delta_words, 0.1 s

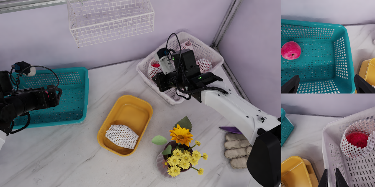R 65 618 404, -54 68 49, 81 25 53, 15. L -326 553 298, 11 74 67, 98 -20 5, 95. Camera 759, 0 88 48, 100 0 0

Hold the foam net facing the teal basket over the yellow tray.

R right 4 up 12 away 3 tipaway 9 ccw 14 tipleft 1 open 42 L left 1 up 5 near 3 tipright 1 open 1
